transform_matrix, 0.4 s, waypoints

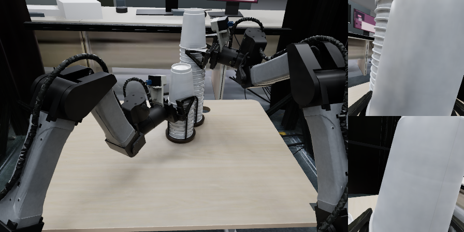R 549 -71 289, 41 90 17, 88 -44 18, 93. L 454 -26 151, 68 -72 18, -74 -64 23, 93. Camera -235 23 533, 83 -3 -55, -3 -100 1
right matrix: -0.236 0.882 0.408 0.549 -0.081 -0.436 0.896 -0.071 0.968 0.178 0.175 0.289; gripper: 0.093
left matrix: 0.056 -0.735 0.676 0.454 0.288 -0.636 -0.716 -0.026 0.956 0.235 0.176 0.151; gripper: 0.093

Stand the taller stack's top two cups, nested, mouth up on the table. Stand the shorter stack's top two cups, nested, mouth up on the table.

right matrix: -0.236 0.871 0.431 0.554 -0.075 -0.458 0.886 -0.072 0.969 0.177 0.173 0.285
left matrix: 0.082 -0.729 0.680 0.456 0.269 -0.641 -0.719 -0.027 0.960 0.242 0.144 0.144
